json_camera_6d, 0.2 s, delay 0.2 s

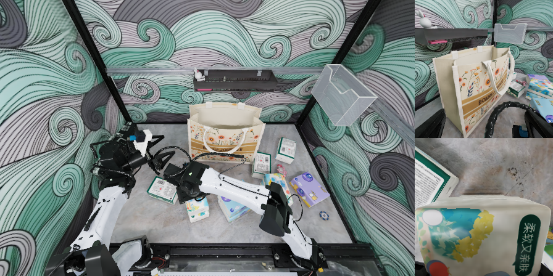R -58 241 702, -5 49 87, 95 -25 19, 80. L -158 28 628, 82 -42 38, 57 61 -54, 93. Camera 802, 0 -65 -76
{"right": {"position": [-0.058, 0.241, 0.702], "rotation": [-0.312, -0.836, 0.452, 0.949, -0.251, 0.191], "gripper": 0.080}, "left": {"position": [-0.158, 0.028, 0.628], "rotation": [0.003, -0.665, -0.747, 0.570, 0.615, -0.545], "gripper": 0.093}}

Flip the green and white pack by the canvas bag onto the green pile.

{"right": {"position": [-0.058, 0.249, 0.709], "rotation": [-0.312, -0.836, 0.451, 0.948, -0.248, 0.197], "gripper": 0.039}, "left": {"position": [-0.158, 0.028, 0.628], "rotation": [0.002, -0.666, -0.746, 0.571, 0.613, -0.546], "gripper": 0.094}}
